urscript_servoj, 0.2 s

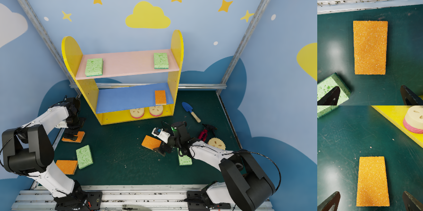R joints 29 85 34 4 -29 -27, 269 -67 79, 30 71 -64, 92 -38 1, 92. L joints 10 104 74 -56 -15 -75, 329 413 78, 2 27 -96, 100 -5 1, 92. Camera -51 -55 800, 63 -2 -78, -1 -100 2
servoj([0.5117, 1.4754, 0.5968, 0.0666, -0.5049, -0.4794]) # right
rq_move(2) # right
servoj([0.1824, 1.8113, 1.2913, -0.9717, -0.2553, -1.3150]) # left
rq_move(2) # left

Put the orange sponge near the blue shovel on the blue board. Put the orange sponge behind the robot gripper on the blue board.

servoj([0.5083, 1.4846, 0.5946, 0.0677, -0.5286, -0.4894]) # right
rq_move(0) # right
rq_move(0) # left
